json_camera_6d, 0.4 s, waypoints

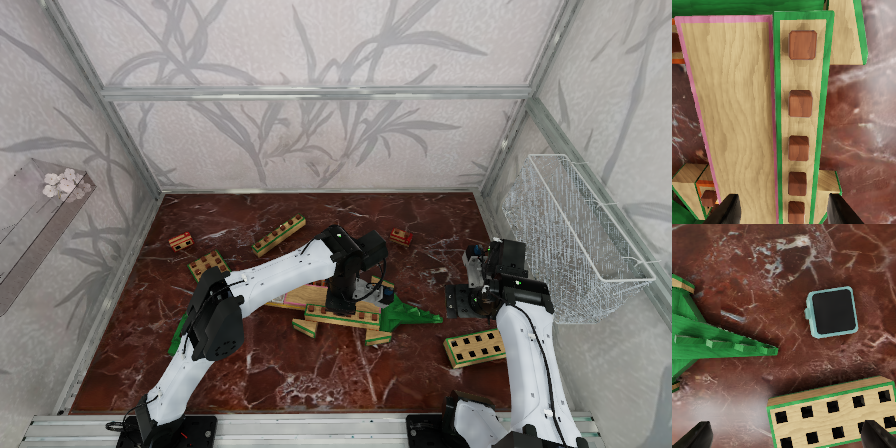R 292 176 771, 1 26 97, 100 -1 -1, 82. L 18 193 840, 3 59 80, -15 80 -58, 50. Camera 876, -1 -64 -77
{"right": {"position": [0.292, 0.176, 0.771], "rotation": [-0.005, -0.965, 0.262, 1.000, -0.007, -0.006], "gripper": 0.082}, "left": {"position": [0.018, 0.193, 0.840], "rotation": [0.989, 0.099, -0.114, -0.147, 0.799, -0.584], "gripper": 0.050}}

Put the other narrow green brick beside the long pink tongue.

{"right": {"position": [0.292, 0.176, 0.771], "rotation": [-0.005, -0.965, 0.261, 1.000, -0.006, -0.004], "gripper": 0.082}, "left": {"position": [-0.077, 0.095, 0.907], "rotation": [0.937, -0.349, -0.029, 0.267, 0.764, -0.587], "gripper": 0.050}}
